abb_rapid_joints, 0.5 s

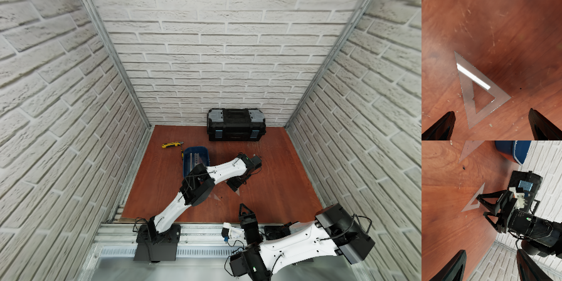R joints 110 91 48 -74 61 18, 79 -89 134, 89 10 -44, 41 25 88, 56. L joints -59 138 117 -68 -2 -101, 247 -97 34, 3 -1 -100, 66 -75 3, 87. Camera -48 65 799, 63 0 -78, 0 -100 1
T_ROB_R: MoveAbsJ [110.1,91.1,48.1,-74.0,61.4,18.1], vmax, fine, tool0;
T_ROB_R: g_MoveTo 56.0;
T_ROB_L: MoveAbsJ [-59.1,137.6,116.8,-67.7,-2.1,-100.6], vmax, fine, tool0;
T_ROB_L: g_MoveTo 87.3;

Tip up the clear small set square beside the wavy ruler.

T_ROB_R: MoveAbsJ [110.1,91.1,48.1,-73.9,61.4,18.0], vmax, fine, tool0;
T_ROB_R: g_MoveTo 55.6;
T_ROB_L: MoveAbsJ [-59.0,139.8,116.6,-68.0,-3.8,-100.6], vmax, fine, tool0;
T_ROB_L: g_MoveTo 88.1;
